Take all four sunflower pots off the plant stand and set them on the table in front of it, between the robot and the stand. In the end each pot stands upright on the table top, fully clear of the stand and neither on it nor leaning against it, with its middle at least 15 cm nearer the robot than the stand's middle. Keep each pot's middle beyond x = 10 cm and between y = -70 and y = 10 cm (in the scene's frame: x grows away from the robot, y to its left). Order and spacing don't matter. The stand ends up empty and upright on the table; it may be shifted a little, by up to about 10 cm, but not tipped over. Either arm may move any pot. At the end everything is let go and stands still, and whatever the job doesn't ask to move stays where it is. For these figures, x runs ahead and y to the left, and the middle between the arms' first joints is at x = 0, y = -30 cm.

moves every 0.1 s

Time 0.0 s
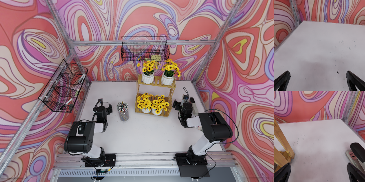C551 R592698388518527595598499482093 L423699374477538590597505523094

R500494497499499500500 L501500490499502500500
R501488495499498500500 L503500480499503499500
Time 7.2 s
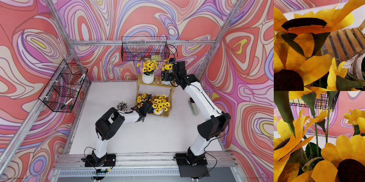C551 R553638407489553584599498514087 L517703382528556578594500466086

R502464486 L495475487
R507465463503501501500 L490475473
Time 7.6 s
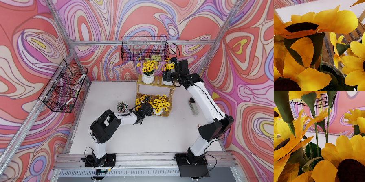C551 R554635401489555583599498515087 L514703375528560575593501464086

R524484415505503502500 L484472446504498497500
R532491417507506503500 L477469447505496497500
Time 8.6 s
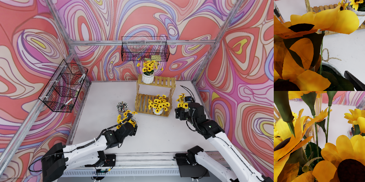C551 R575671348497560580600495507087 L481694335531560574592499462086

R514554494511508504500 L445494495506497498500
R511550500512508504500 L454504503505498499500
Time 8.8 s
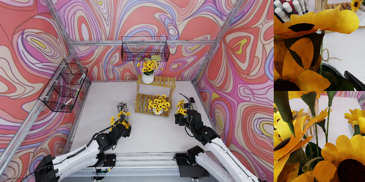C551 R577681346498560580600495506087 L473695334529560575594499465086

R509545504512507504500 L466509505505501499500
R506537508513507505500 L482510507506503498500
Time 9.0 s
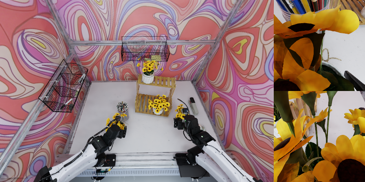C551 R578696344500561579600494504087 L463702333525562574595500468086

R505530511513506505500 L493508508507505497500
R503521513514506505500 L504501510510505495500
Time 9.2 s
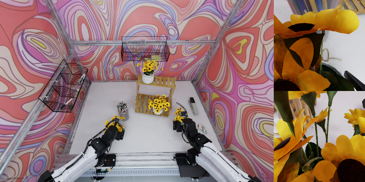C551 R579704343500560580600495503087 L460708332525565572594501467086

R502515514514505505500 L510492515513504493500
R501509514513505505500 L509495511510503495500
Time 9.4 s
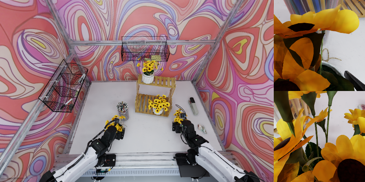C551 R579709344501558581600496502087 L461709334528560575594500465086

R501503513513504505500 L506499509508502497500
R502501508510504503500 L504499506505501498500
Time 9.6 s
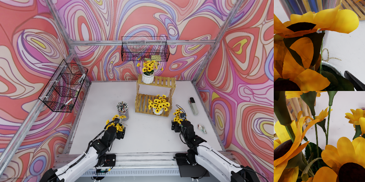C551 R578709346500554584600498502087 L462709335530557577593500464086

R503500504507504502500 L502498503503500499500
R504499501504503501500
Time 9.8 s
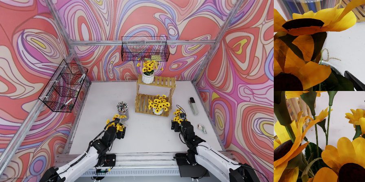C551 R578709347500552585600498501087 L462709336530556577593500464086

R505499500503503501500
R505501498502503501514 L499499500501500500514
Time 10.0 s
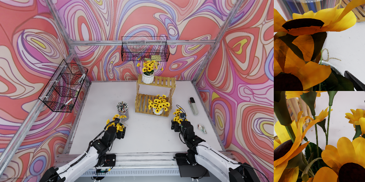C551 R578709347500552585600498501087 L462709336530556577593500464087

R504501498502503500508 L499499500501500500508
R504502498501503500506 L499498500501500500506
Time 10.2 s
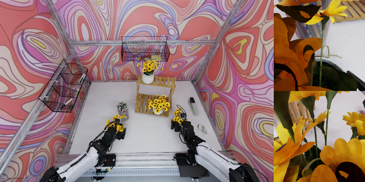C551 R579709347501551586600499500093 L462710335530557576593500464093

R504504497 L501493503
R502504497 L501491504503499498500
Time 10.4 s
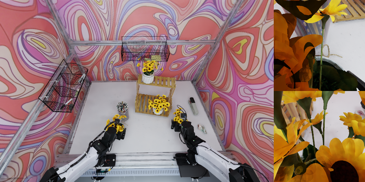C551 R579708347502550587600499498093 L462711335530557576593500464093

R502504497 L501492504
R502504497 L502492504
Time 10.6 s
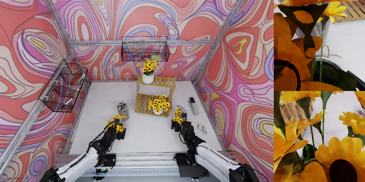C551 R579708347502550587600499498093 L462710335530557577593500464093

R501504498 L502493503
R501504498 L502494503
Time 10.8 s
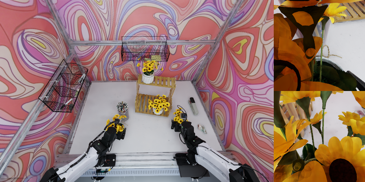C551 R579708347502550587600500498093 L462710335530557577593500464093

R501504498 L502494503
R501503498 L501494503
R501503498 L501494503
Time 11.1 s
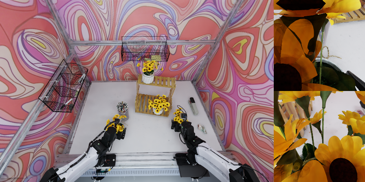C551 R580709347503550587600499497093 L462710335530556577593499464093

R501503498 L501496502
R500502499 L500498502
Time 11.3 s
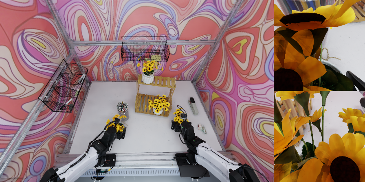C551 R580709347503550586600499497093 L462709335531556577593499464093

L500499501
hold
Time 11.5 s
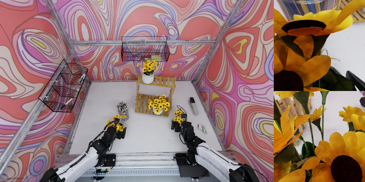C551 R580709347503551586600499497093 L462709335531555578593499464093

hold
hold
R499495498 L498496497
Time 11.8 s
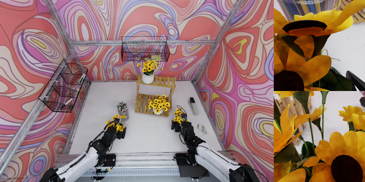C551 R580710346503551586600498497093 L462708335531555578593499464093

R499490495 L497491495
R499484493 L496487491
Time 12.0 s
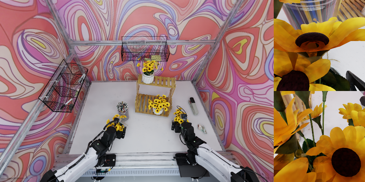C551 R580709345503552586600498498093 L462707336531554578593499464093

R499480493 L494488488497500502500
R499477492 L493490484495500504500
